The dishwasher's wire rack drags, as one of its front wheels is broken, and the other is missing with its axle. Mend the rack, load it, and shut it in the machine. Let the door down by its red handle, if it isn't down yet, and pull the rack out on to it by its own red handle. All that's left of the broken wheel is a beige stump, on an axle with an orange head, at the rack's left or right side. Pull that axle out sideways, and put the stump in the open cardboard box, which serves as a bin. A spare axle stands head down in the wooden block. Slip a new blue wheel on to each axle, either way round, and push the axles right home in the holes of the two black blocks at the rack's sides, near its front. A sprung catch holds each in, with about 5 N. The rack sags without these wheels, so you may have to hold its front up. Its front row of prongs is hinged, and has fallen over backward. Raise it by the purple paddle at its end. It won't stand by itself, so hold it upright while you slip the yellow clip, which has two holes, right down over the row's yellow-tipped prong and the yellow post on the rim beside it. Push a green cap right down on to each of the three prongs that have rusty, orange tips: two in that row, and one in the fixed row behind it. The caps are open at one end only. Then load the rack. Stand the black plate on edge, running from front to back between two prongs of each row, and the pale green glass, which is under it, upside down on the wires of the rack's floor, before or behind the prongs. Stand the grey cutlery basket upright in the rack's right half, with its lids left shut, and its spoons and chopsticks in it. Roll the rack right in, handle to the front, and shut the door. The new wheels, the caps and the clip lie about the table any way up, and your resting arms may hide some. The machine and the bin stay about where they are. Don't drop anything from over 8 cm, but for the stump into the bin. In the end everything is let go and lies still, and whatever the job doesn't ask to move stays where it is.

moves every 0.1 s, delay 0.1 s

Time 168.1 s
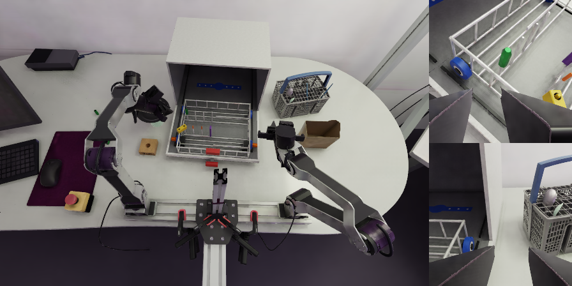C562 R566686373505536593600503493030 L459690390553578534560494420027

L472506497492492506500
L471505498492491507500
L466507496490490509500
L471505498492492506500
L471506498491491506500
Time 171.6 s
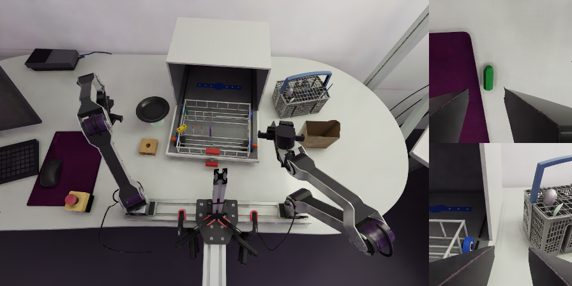C562 R566686373505536593600503493030 L385716380484594469598513488033

hold
hold
L497511496
L495523492500499500500
L496528490
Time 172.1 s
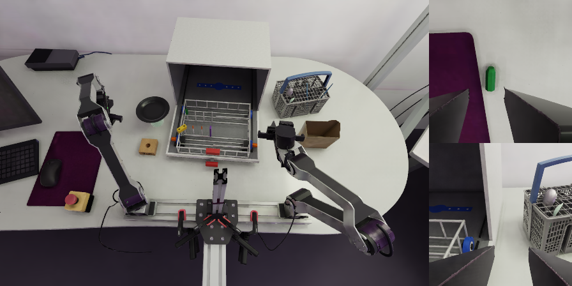C562 R566686373505536593600503493030 L383719380483594470598514489033

L497527489
L498523492
L499519493
L500512495
L500505497
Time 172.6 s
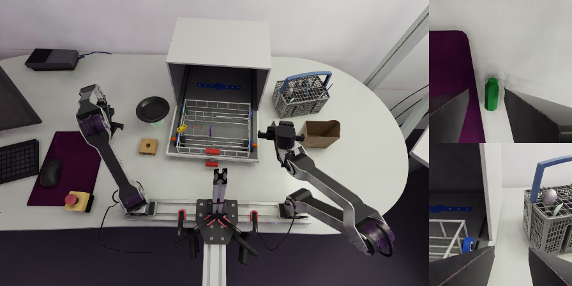C562 R566686373505536593600503493030 L382728376484594469599513490033

L500501500500500500467
L500501500500500500467
L500501500500500500480
L500502501500501500493
L500504500
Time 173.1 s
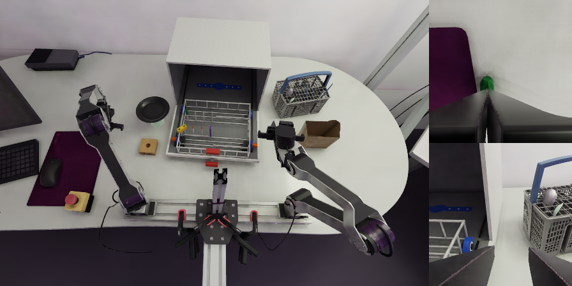C562 R566686373505536593600503493030 L382728376484594469599514490000

L500504500
L501504500
L501490500
L501476500
L515467500505502497500
L526463504512504496500
L540461503516506494500
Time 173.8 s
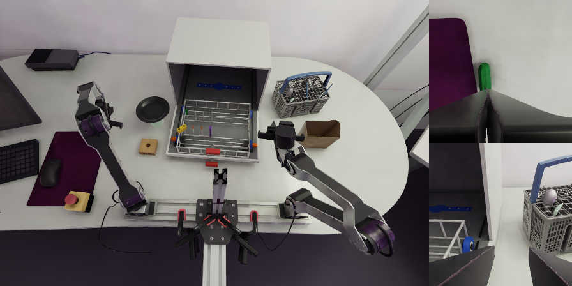C562 R566686373505536593600503493030 L384721375487595471599511490000

L549464501517508492500
L552465501518508492500
L551465500518508492500
L551465500518508492500
L551466500518508492500
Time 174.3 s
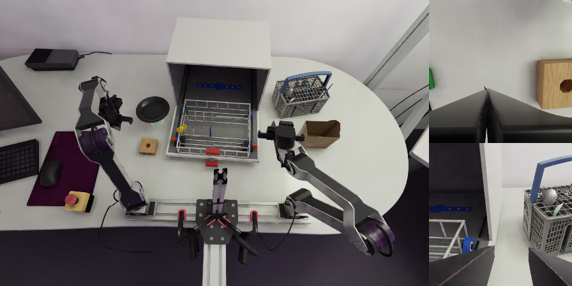C562 R566686373505536593600503493030 L406705376499600498598501482000

L552466500518508492500
L552467499518508492500
L547473499517507493500
L542479499515507493500
L535485499512506494500
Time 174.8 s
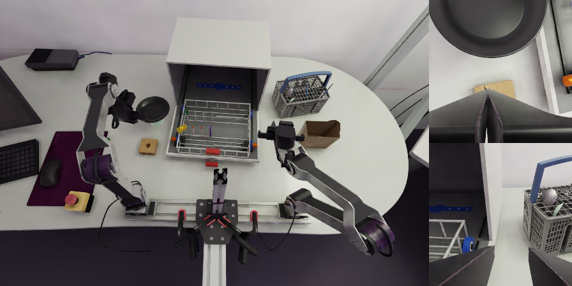C562 R566686373505536593600503493030 L431689376515595527595494470000

L536488499512506494500
L539491499513506494500
L535494497511506495500
L536496497512506494500
L539499498513506493500
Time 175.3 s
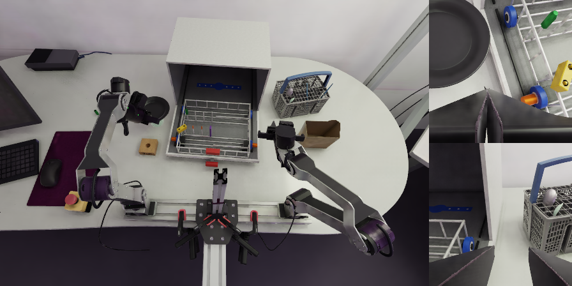C562 R566686373505536593600503493030 L446685377526586543592491462000

L535501496511506494500
L536502495511507494500
L539503497513507494500
L535504496511506495500
L536505494510506495500
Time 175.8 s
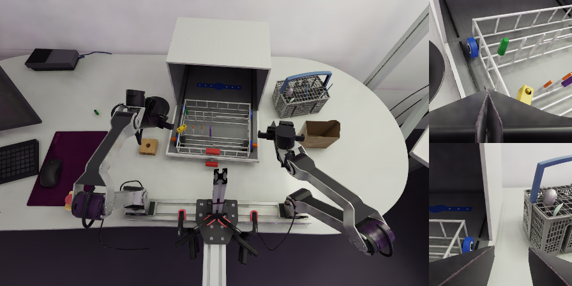C562 R566686373505536593600503493030 L462685376538573557588490453000

L538504496512506494500
L535504495511507495500
L535506494510507495500
L534505496511506494500
L533505495510506495500
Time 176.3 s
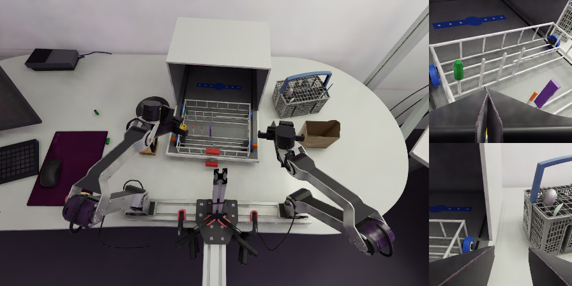C562 R566686373505536593600503493030 L476685376548558566584492446000

L521506495505504498500
L517506495503504498500
L517504498504503497500
L517504497505503498500
L514505496504503499500
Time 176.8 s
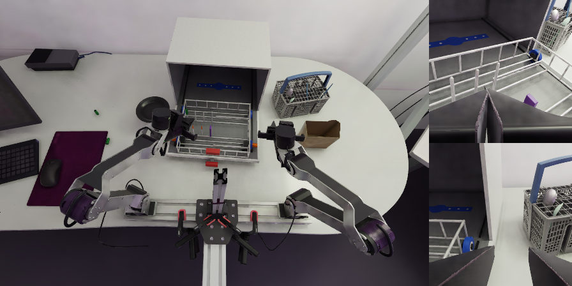C562 R566686373505536593600503493030 L486685376555547569580493441000

L512504497503502498500
L510504498502502498500
L510504497502502499500
L510504497502502499500
L510503497502502499500
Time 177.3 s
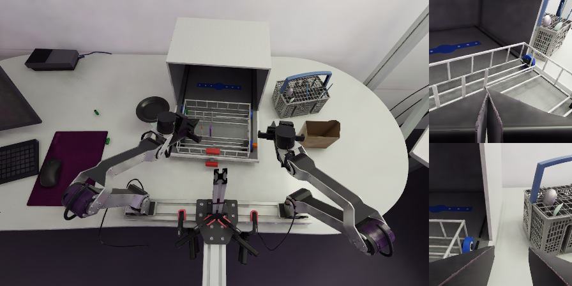C562 R566686373505536593600503493030 L490686375558542570579494439000

L507503497
L504503498
L502502498
L501501498
L501500498
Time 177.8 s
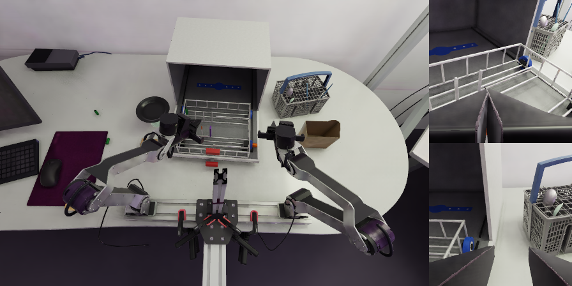C562 R566686373505536593600503493030 L492687375558541570578494438000

L501501498
L501501498
L501501498
L501501498
L501501498
L501501498
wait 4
L486499502
L471497504
L458495508
L467496507
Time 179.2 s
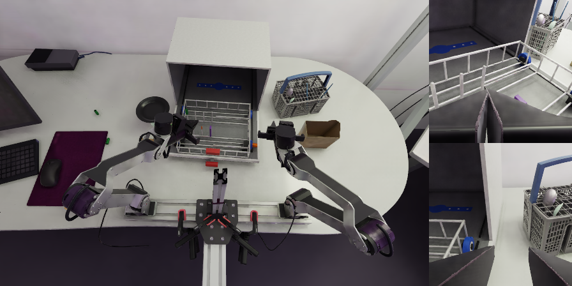C562 R566686373505536593600503493030 L487687375561541568576494436000

L467496507
L464497505
L456496507
L466496507
L466496507
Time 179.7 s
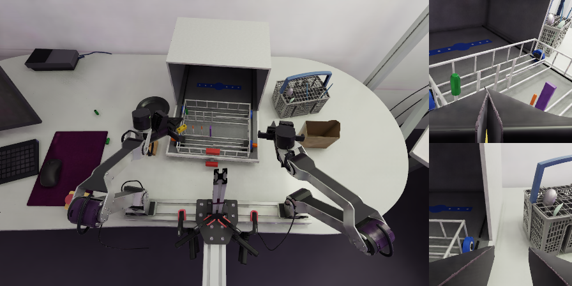C562 R566686373505536593600503493030 L472686377560541568577494436000

L464494507
L458494509
L467495508
L472497507
L476497505
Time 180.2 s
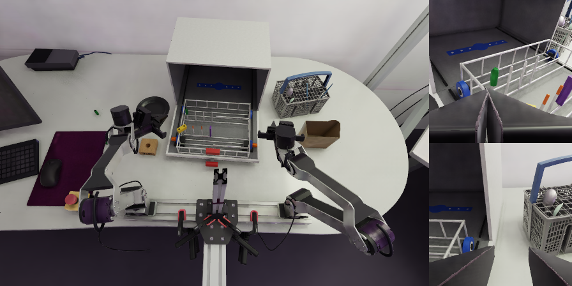C562 R566686373505536593600503493030 L458684379560541569577495436000

L476497505
L480498504
L483498504
L487498503
L488498503
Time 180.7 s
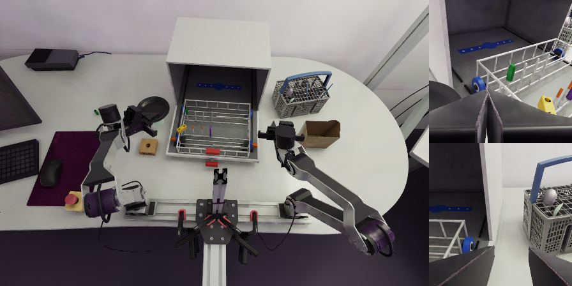C562 R566686373505536593600503493030 L450683380559541569577495437000

L490498502
L490498502
L490498502
L492499502
L495499502
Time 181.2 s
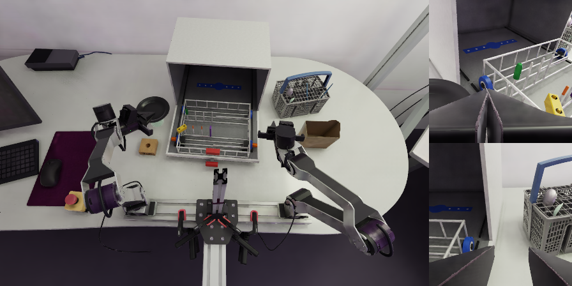C562 R566686373505536593600503493030 L446683381559541570578495437000

L497499501
L498499501
L498499500
L498499500
L498499500
L499499500
L499499500
L499499500
L499499501
hold
L499499500
L499499500
L499499500
R501501500 L499499501
R501501500 L499499501
R500501499
hold
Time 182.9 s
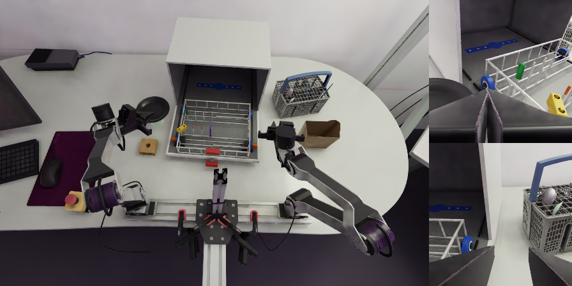C562 R567686373506536593600503493030 L445683381559541570578495437000

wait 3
L488506499493498502500
L477512498487495505500
L468514500483492506500
L468514501483492507500
L468514502483492507500
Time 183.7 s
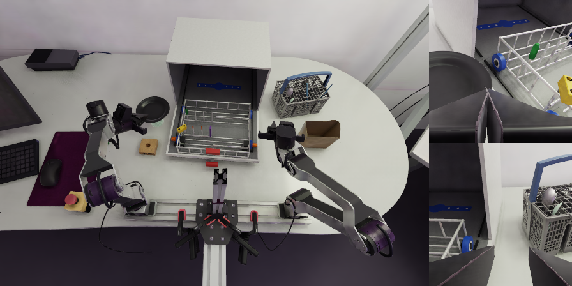C562 R567686373506536593600503493030 L436688380550559563583489445000

L469515501483493507500
L469515501482493506500
L469515500482493506500
L469515501483493507500
L469515501483493507500
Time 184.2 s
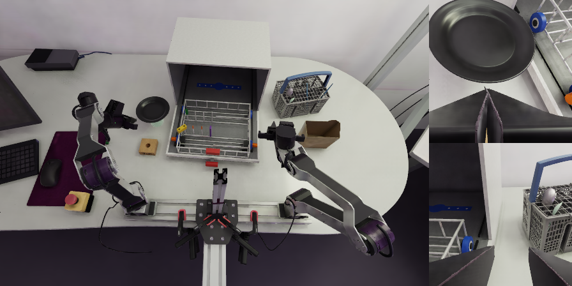C562 R567686373506536593600503493030 L421696380535581547590485459000

L470516500483493506500
L469516500482492506500
L469516500482492506500
L469516501482493506500
L470516500482493506523
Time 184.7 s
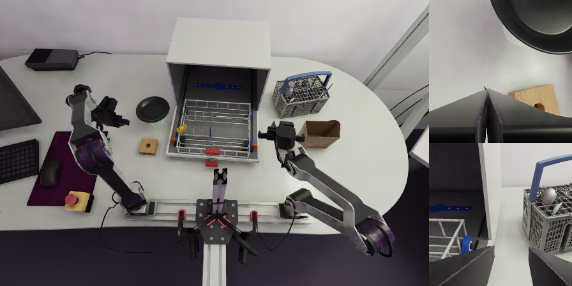C562 R567686373506536593600503493030 L408702380521594527595486473000

L470517500482493506523
L470517500483493507517
L469517501483493507500
L481511501489495504500
L483510502490496503500
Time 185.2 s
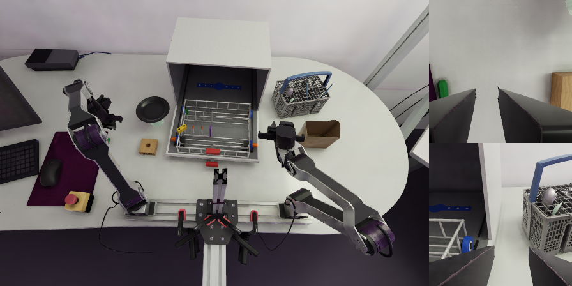C562 R567686373506536593600503493030 L395710380509600501599491487022

L482510499489495504500
L480509501490495505500
L488508500494497502500
L491507500494498502500
L490505499494497502500
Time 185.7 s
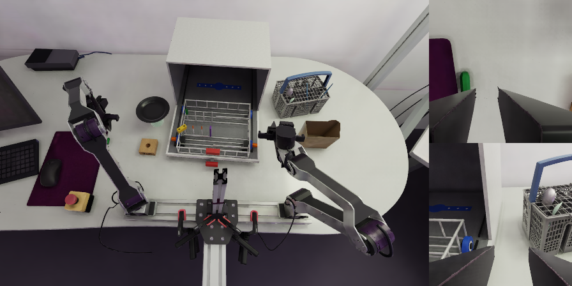C562 R567686373506536593600503493030 L388714379505599487600494494022

L490504501495497503500
L491505500495498502500
L492505500495498502500
L492505500496498502500
L492505500496498502500
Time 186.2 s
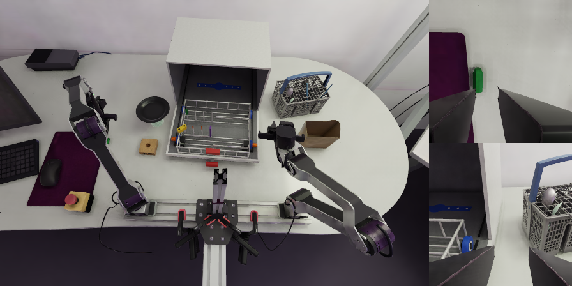C562 R567686373506536593600503493030 L384715379502598479600497497022

L493503499496498502500
L496501500
hold
hold
hold
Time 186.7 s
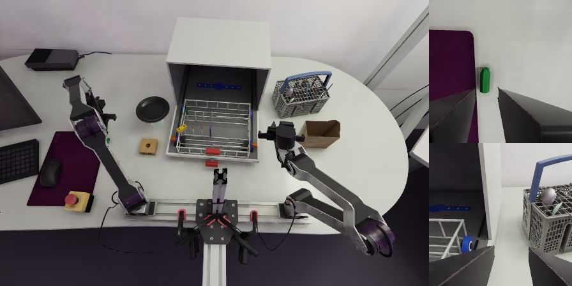C562 R567686373506536593600503493030 L382716379501597475600498499022

L499511497
L500520495500501501500
L501521493
L502518492
L501516494
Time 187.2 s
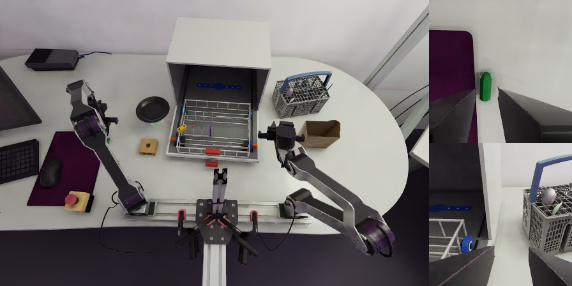C562 R567686373506536593600503493030 L382722378500597475600499499022

L500514496
L500511496
L500507497
L500506497
L499507498
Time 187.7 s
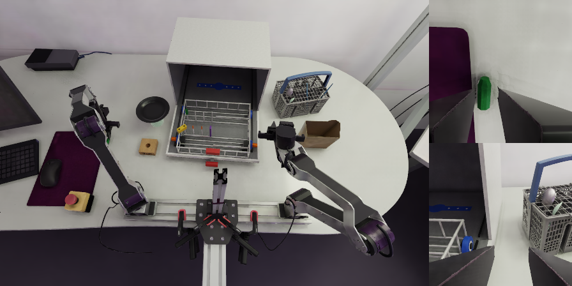C562 R567686373506536593600503493030 L382727377500597475600499499022

L499508498
L499509497
L500507497
L500505498500501500477
L500502499500501500477
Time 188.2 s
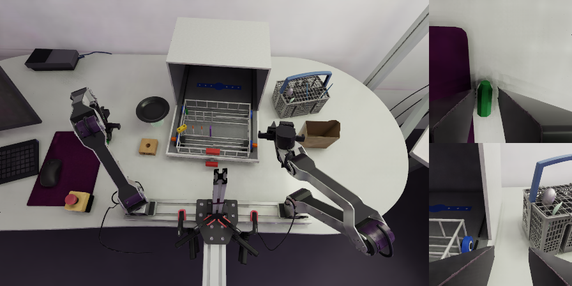C562 R567686373506536593600503493030 L382730376500597475600499499011

L499501500500501500489
L500501500500501500490
L500501499500501500490
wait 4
L500487500
L501472500
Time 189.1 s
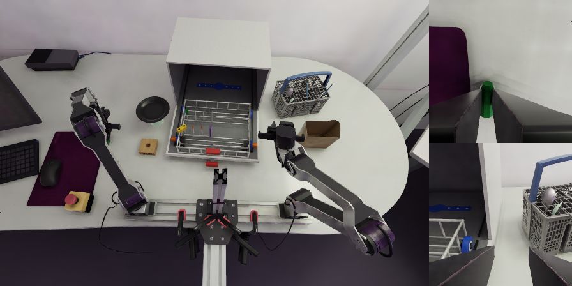C562 R567686373506536593600503493030 L382730376500597475600499498011

L517465499506502498490
L530463502514503497490
L539468498515504496490
L540475497514505496490
L539478497513504496490
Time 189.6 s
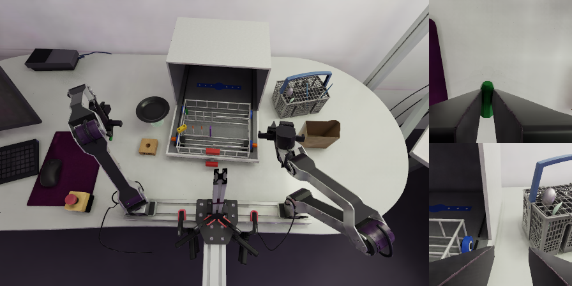C562 R567686373506536593600503493030 L392717375505599488600494495011

L526485498509503498490
L525485499509503498490
L530483499512503497490
L538482497512504496490
L526485498509503498490
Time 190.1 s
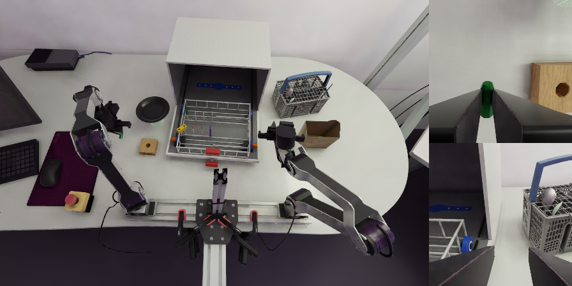C562 R567686373506536593600503493030 L406710373510599505599490488011

L526485499509503497490
L531482499512503496490
L538481497513503496490
L526485498509502498490
L526485498509503497490
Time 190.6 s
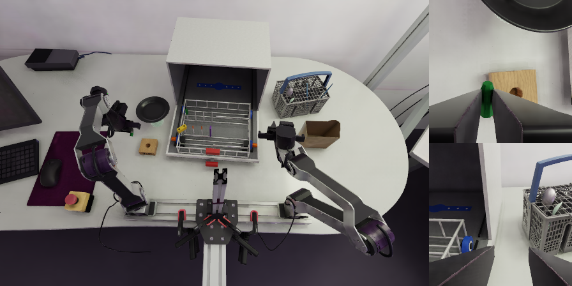C562 R567686373506536593600503493030 L420703372516597521598488482011

L531483499511503496490
L538481496513504496490
L527485498510504498490
L527485497510504497490
L531483498511503496490
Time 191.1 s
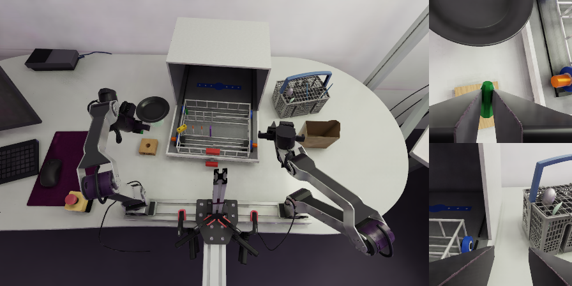C562 R567686373506536593600503493030 L432696371522591535596487475011

L538481496512504495490
L527485498510504497490
L527486497510504497490
L532484497511504496490
L539482496512505496490
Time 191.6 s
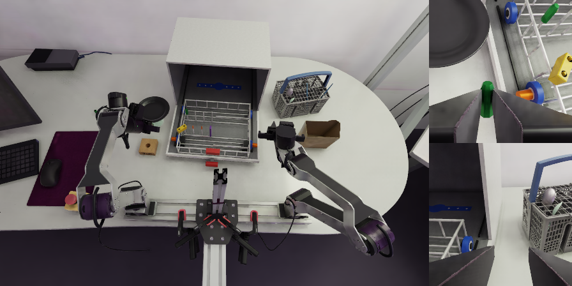C562 R567686373506536593600503493030 L446689370529582549594485469011

L527485497509504497490
L528489498510505497490
L534490500512504496490
L538491498513505496490
L540494499514506496490
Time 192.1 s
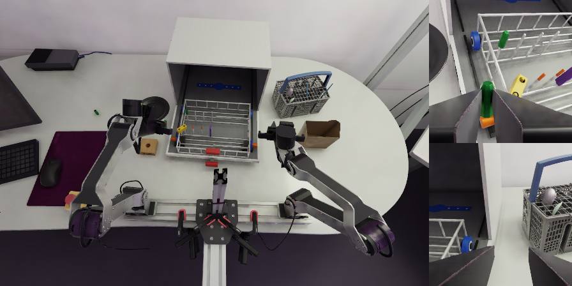C562 R567686373506536593600503493030 L459684370535571561592486463011

L541497501514506496490
L538501500512506496490
L537506501512505496490
L537509503512504496490
L536511502510505497490
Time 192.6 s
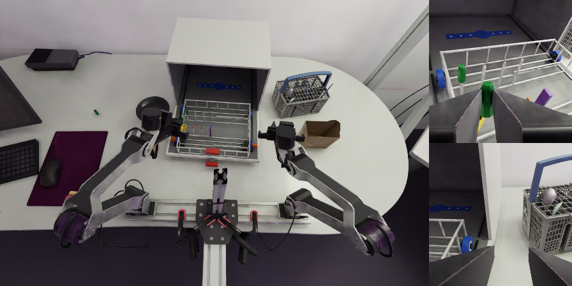C562 R567686373506536593600503493030 L477681373544548576588491454011

L523512499504504499490
L519510500504503499490
L518507503505502498490
L518507502505503498490
L515509501503502499490
